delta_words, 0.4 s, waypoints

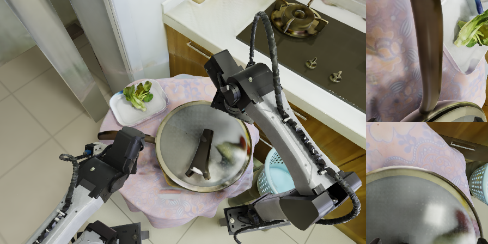R 145 585 320, 19 92 34, 89 -1 -46, 79. L -171 673 231, -6 80 59, 17 -58 80, 79. Camera 843, -1 91 42, 100 1 0

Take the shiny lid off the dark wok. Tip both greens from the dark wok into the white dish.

R away 1 tipaway 0 open 1 L left 5 near 4 tipnear 1 ccw 2 open 1
